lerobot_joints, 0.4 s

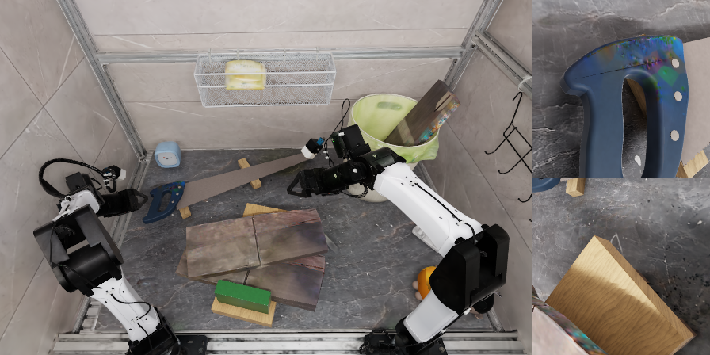R joints 25 95 89 -49 -32 12, 342 -50 255, 21 69 -70, 46 -70 -55, 84. L joints 36 107 74 -32 39 19, 410 463 117, 63 -33 -70, -2 -91 41, 44. Camera -134 34 876, 64 1 -77, 0 -100 -2
{"right_j1.pos": 25.0, "right_j2.pos": 94.8, "right_j3.pos": 88.8, "right_j4.pos": -49.2, "right_j5.pos": -31.7, "right_j6.pos": 11.5, "right_grip.pos": 89, "left_j1.pos": 35.8, "left_j2.pos": 107.2, "left_j3.pos": 74.1, "left_j4.pos": -32.3, "left_j5.pos": 39.1, "left_j6.pos": 18.6, "left_grip.pos": 46}

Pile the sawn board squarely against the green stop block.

{"right_j1.pos": 33.9, "right_j2.pos": 121.5, "right_j3.pos": 130.2, "right_j4.pos": -79.3, "right_j5.pos": -26.7, "right_j6.pos": 53.6, "right_grip.pos": 90, "left_j1.pos": 35.7, "left_j2.pos": 107.8, "left_j3.pos": 74.2, "left_j4.pos": -32.5, "left_j5.pos": 39.1, "left_j6.pos": 18.6, "left_grip.pos": 46}
